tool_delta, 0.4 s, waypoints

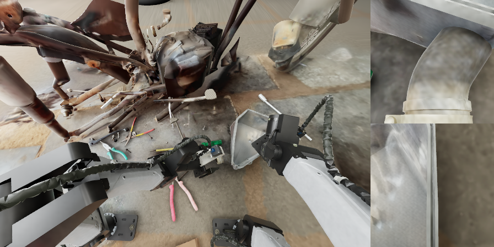R 307 481 168, 42 84 34, 52 8 -85, 5. L 103 520 138, 83 53 20, 24 -1 -97, 66. Camera 560, -2 86 52, 100 2 0

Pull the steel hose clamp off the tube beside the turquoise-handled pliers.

R500500500500499500495 L511499503500503500497
